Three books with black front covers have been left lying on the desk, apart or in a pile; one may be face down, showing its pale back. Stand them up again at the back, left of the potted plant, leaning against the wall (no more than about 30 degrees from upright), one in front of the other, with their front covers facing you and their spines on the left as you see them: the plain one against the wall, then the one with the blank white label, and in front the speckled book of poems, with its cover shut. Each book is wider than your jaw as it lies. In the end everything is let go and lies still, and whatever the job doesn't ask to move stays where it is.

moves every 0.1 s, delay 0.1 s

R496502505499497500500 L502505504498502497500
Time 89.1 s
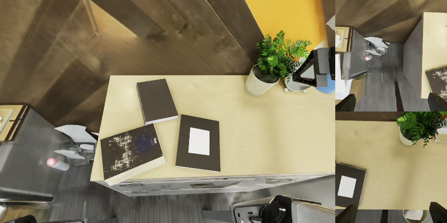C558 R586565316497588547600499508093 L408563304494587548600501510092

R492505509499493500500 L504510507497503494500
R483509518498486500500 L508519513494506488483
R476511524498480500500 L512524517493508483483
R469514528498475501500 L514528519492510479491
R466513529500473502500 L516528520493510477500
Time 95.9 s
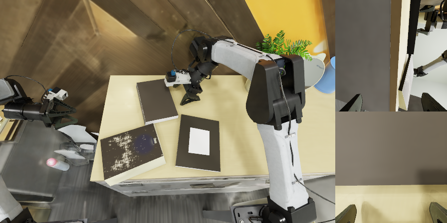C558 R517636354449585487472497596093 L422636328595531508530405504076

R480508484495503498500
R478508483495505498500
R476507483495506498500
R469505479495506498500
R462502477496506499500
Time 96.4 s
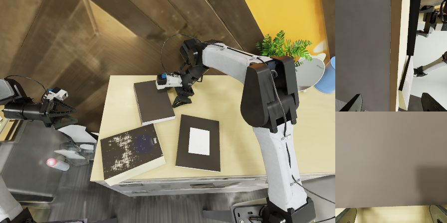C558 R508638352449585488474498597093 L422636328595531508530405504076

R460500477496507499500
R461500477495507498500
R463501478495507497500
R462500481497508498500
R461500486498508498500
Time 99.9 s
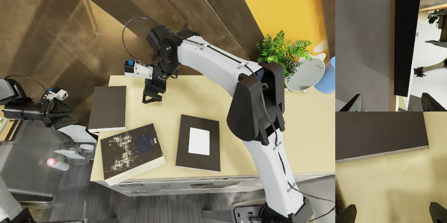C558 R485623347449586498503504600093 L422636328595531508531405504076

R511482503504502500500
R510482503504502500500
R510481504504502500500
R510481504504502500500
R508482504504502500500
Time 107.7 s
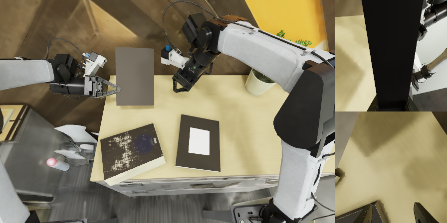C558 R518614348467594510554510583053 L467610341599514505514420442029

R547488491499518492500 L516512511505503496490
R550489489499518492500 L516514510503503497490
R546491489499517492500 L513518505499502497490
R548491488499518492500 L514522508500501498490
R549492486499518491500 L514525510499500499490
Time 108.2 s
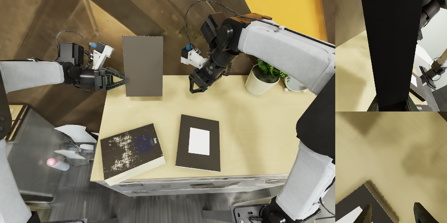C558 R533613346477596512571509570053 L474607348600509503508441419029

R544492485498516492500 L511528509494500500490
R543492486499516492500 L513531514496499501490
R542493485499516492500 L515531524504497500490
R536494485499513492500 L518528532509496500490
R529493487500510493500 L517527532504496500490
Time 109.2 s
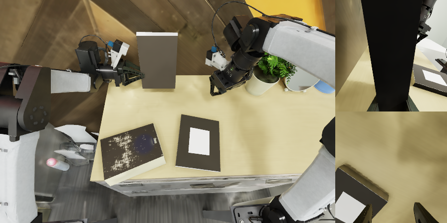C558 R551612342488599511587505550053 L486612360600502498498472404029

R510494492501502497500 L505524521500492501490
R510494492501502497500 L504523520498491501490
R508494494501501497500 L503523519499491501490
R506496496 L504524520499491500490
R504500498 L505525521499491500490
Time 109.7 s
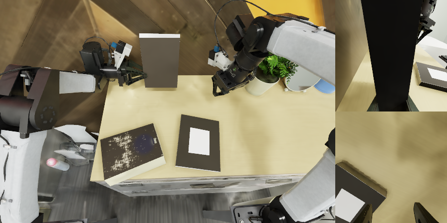C558 R553610340490599512587502549053 L488613362600501496497480402029

R502502498 L504525519496491501490
L502523517494491501490
L500519516495490501490
L500518516495490501490
L500519516495490501490
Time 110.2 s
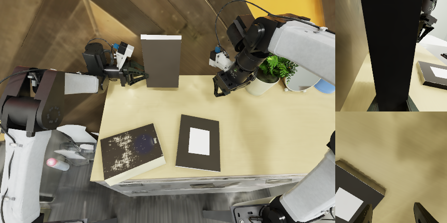C558 R553611340492599512588501548053 L489615363600501496496482402029

L499519516495490501490
L499517515495490501490
L499512513496492501490
L499504510498494500490
L499500507500496500490
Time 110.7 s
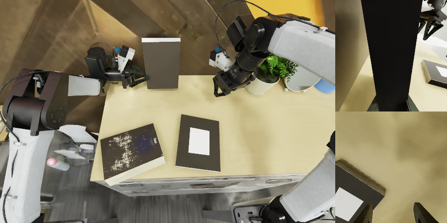C558 R553611340492599512588501548053 L489620366600502501502478403029

L499499504
L500499502
hold
hold
hold
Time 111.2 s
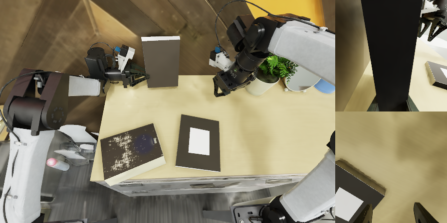C558 R553611340492599512588501548053 L489620367600502505505477403029

hold
R497503500499504500500 L500500500
R495506500498508500500 L501500500498501502490
R490512499496514500533 L501503501497501502490
R486518499494519500533 L502502501502501502490
R481524498492523499516 L502504505504501501490
R480530498490525499500 L501511507504501501490
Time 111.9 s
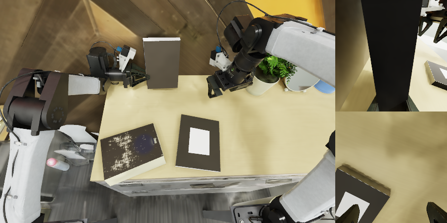C558 R551611339492599511593503537085 L489622368600505504506471404029

R479531499491526498500 L501515506503501501490
R480527501493524498500 L500518503
R482522503495521497500 L500515501
R487516506497515498500 L500508500
R488513507499512498500 L500505499
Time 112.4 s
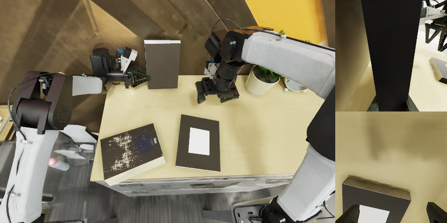C558 R545621336496600502599504510085 L490626371600505505506473404029

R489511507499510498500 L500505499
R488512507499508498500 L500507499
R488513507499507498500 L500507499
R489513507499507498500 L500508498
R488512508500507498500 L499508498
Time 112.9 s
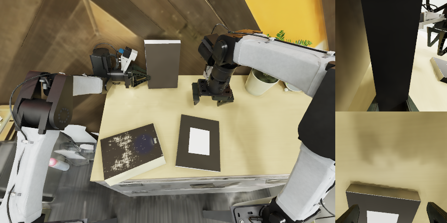C558 R542623335498600499600502499085 L490626371600505505506474404029

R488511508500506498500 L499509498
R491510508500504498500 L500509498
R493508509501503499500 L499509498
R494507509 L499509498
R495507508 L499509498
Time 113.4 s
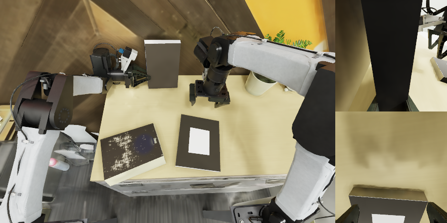C558 R540625335498600498600501493085 L490626371600505504506475403029

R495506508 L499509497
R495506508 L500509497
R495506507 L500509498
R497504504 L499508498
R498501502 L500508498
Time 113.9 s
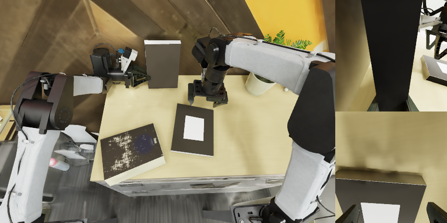C558 R539626336499600499600501493085 L490626371600505504505477403029

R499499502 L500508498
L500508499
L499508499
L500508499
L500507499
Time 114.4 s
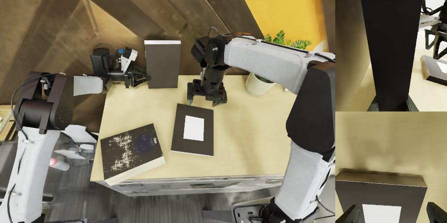C558 R539626337499600500600501493085 L490626371600505503504477403029

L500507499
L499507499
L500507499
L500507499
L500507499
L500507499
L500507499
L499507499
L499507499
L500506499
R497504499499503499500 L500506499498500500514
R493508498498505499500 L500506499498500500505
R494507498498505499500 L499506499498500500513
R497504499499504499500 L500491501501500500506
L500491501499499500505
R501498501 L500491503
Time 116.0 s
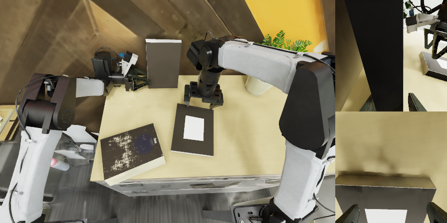C558 R537629337500600498599500489085 L490630370600505501502476403042

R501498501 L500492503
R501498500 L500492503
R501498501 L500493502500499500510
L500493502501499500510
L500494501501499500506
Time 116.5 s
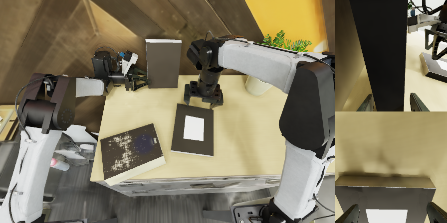C558 R537629337500600498599499488085 L490629370600505502503474403049

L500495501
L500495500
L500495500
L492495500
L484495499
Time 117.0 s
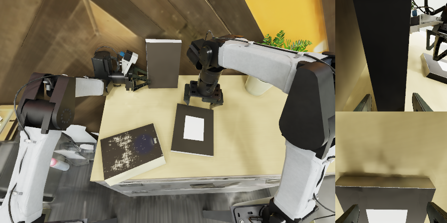C558 R537629337500600498599499488085 L490629370600505503505473404052

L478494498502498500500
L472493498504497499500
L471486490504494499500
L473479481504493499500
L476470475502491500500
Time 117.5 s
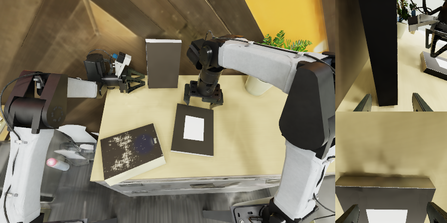C558 R537628337500600498599499488085 L483629367599506509510473404052

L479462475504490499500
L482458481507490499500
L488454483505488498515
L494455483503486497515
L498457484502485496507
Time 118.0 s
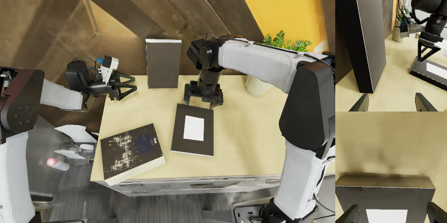C558 R537628337500600498599499488085 L477619355597505523523473407063

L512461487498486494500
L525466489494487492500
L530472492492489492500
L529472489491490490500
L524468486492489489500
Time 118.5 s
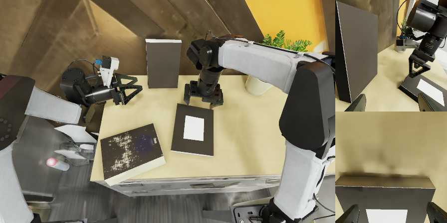C558 R537628337500600498599499488085 L483610347593502538536463414067

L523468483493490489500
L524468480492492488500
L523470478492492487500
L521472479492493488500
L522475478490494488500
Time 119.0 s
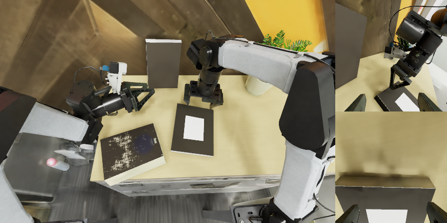C558 R537628337500600498599499488085 L494603336588498547538445425067

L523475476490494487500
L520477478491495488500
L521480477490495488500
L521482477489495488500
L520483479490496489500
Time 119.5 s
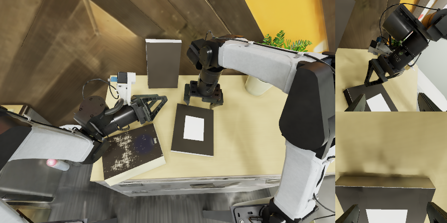C558 R537628337500600498599499488085 L504600324585497552534428440067

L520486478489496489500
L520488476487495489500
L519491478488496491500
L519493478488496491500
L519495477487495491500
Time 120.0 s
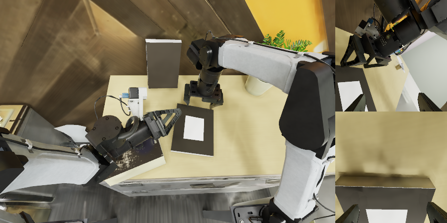C558 R537628337500600498599499488085 L513600312583499555528415456067

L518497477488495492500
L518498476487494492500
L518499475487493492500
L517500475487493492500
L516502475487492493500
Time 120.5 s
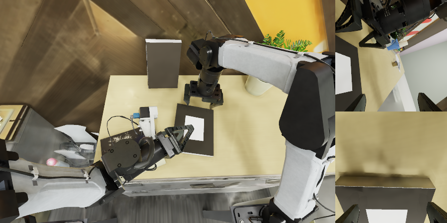C558 R537628337500600498599499488085 L521604299581506558524406475067

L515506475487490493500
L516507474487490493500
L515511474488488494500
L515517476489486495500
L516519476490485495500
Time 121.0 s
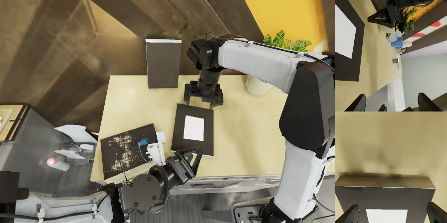C558 R537628337500600498599499488085 L527610285576514564522403495067

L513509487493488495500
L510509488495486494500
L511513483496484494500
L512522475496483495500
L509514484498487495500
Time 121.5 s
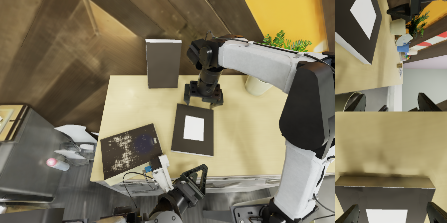C558 R537628337500600498599499488085 L530619274566519573520402507067

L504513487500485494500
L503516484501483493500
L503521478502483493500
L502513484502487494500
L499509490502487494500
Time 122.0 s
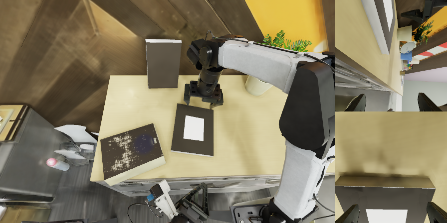C558 R537628337500600498599499488085 L531629265554517582515402511067

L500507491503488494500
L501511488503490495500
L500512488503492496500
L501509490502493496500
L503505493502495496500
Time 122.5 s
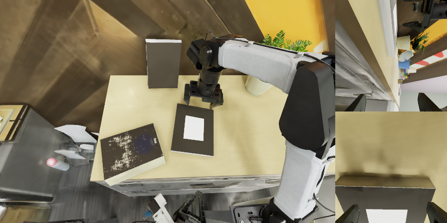C558 R537628337500600498599499488085 L528633261544512589509401509067

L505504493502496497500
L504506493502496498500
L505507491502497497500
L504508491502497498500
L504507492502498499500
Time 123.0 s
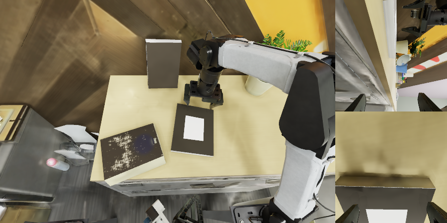C558 R537628337500600498599499488085 L527634259539509592506400507067

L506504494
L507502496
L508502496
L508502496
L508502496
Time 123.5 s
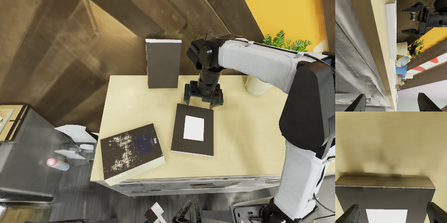C558 R537628337500600498599499488085 L526635259537507593505400506067

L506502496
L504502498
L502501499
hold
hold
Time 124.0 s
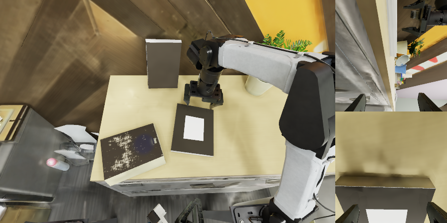C558 R537628337500600498599499488085 L528636258537507592504400506067

hold
R498500508 L495500499
R496499517 L489500499
R493502528 L485500499
R494513531 L481500501
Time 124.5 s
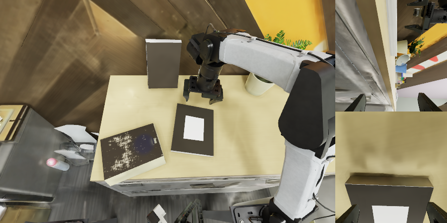C558 R535624341499600502599501488085 L527636257538507592506400505067

R499521524495499498500 L486497501
R501522518496499498500 L491495501499499497500
R502518509496499499500 L495493501498499496500
R502516504497499499500 L496493501498499496500
R502524499496499498500 L496492501498499496500
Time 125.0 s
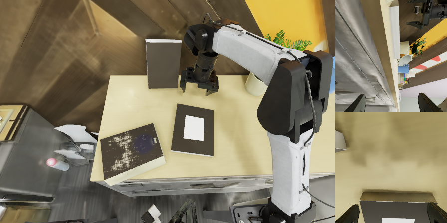C558 R533624350499600502599502487085 L524638257538508592509400505067

R502533496496498498500 L497490501499500495500
R503540493495499498500 L498491501499500496500
R505546487493499497500 L498496501
R505542486493499497500 L499498501
R504537487494499497500
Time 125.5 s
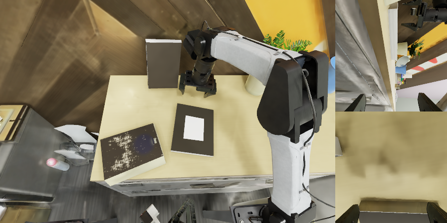C558 R533630350498600503599502487085 L523636257538507592504400506067

R504529489494499497500
R504524490494499498500
R503522485494499498500
R502522478494499498500
R502520472495499498500
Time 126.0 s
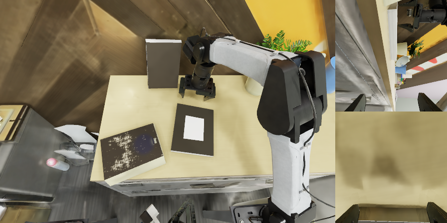C558 R534634349499600502599501487085 L523636257538507592504400506067

R498512471497498499500
R494502470
R493500467499497500500
R493504458497496499500
R493507453496496499500
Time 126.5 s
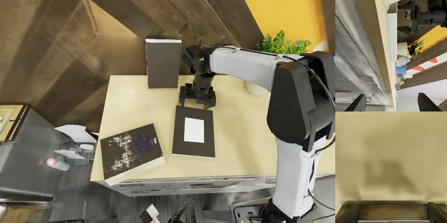C558 R533636340499600502599501489085 L523636257538507592505400506067

R494509449495496498500
R494511448495496498500
R495512448494497498500
R497513447494497499500
R498514453493498499500
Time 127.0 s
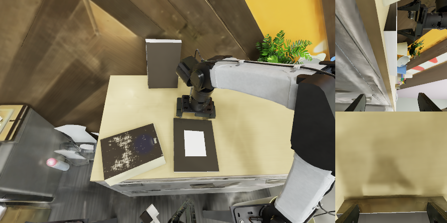C558 R530635326500600505600500495085 L523636257538507592505400506067

R499514458493498499500
R500514468493499499500
R502514474493500499500
R502515478492500499500
R502515480492500499500
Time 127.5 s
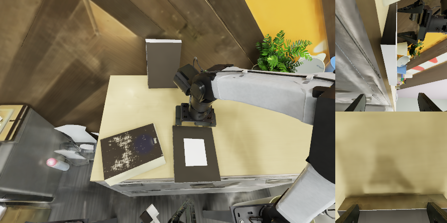C558 R529634320500600506600500497085 L523636257538507592505400506067

R502511487493500499500
R502507493493500499500
R502500495493500499500
R501495497494500499500
R497493505
R496493508
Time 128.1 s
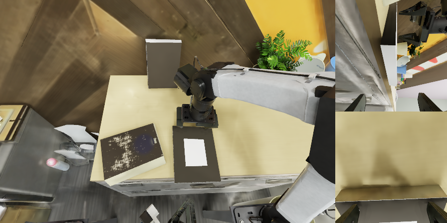C558 R530632317502600500600498497085 L523636257538507592505400506067

R498495507
R498496506
R499496506
R499495507
R499494508
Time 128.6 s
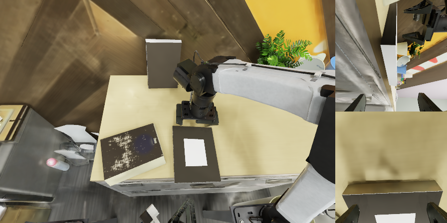C558 R529629317502600499600498497085 L523636257538507592505400506067

R499496508
R499499507
R500501506
R500502505
R500502505
R500502505
R500502504
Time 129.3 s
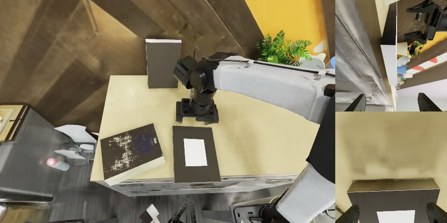C558 R529627318501600500600499496085 L523636257538507592505400506067

R500503502
R500504501
R500503500
hold
hold
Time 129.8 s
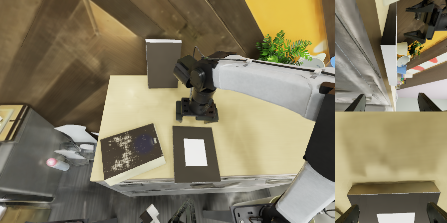C558 R529628319501600499600499497086 L523636257538507592505400506067

hold
R505500509500498500500 L500501505500499500500
R510501519500496500500 L500501511500498500500
R513502523500495500500 L499502509
R513503520500494500500 L498503508501498502500
R507502511500494500500 L499504505
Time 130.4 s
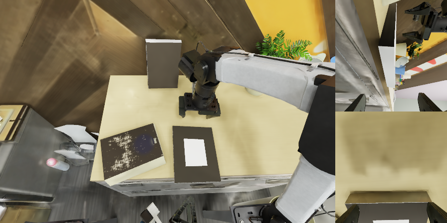C558 R532628325500600499600500499086 L524635259538507592502400507067

R502501504500495500500 L498505504501499503500
R500508499500497500500 L498506504501499504500
R500516496 L498506504501499503500
R501523493 L498506504500499503500
R504530487497499498500 L498506502
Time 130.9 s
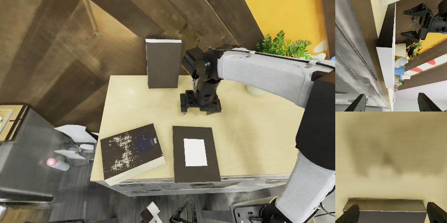C558 R533629328499600502600501503086 L524634259537507593503400506067

R504529486496499497500 L499505501
R504525487496499497500
R504517489497500498500
R503512490
R503509485
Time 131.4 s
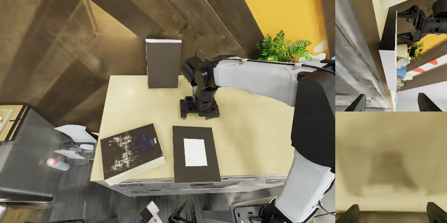C558 R533636327500600500600500503086 L523635260536507593504400506067

R503508479
R504507474
R501501473
R501497472501502500500
R502497470501504500500
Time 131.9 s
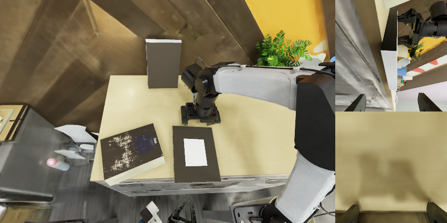C558 R535639322501600498600499503086 L523636260536508593504400506067

R504497468500505500500
R504498466500505499500
R503499473499503499500
R502500480
R503501485
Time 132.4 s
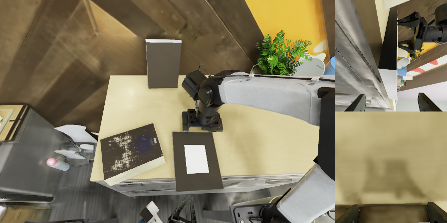C558 R535637315500600500600500499086 L523636260536508593504400506067

R502501486
R502497492
R503493498
R502487501
R501482504
R498481507
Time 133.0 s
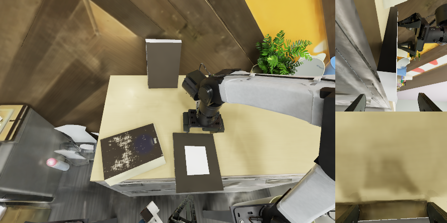C558 R536636314502600497600498498086 L523636260536508593504400507067

R497482509503500502500
R496483510504500502500
R497483509504500502500
R498482509504500502500
R498482509504500502500
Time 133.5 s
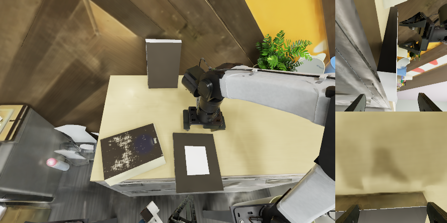C558 R536633314503600495600497498086 L523636260536508593504400507067

R498481510504500503500
R498483510504500503500
R498485509504500503500
R498487508504500502500
R498488507504500502500
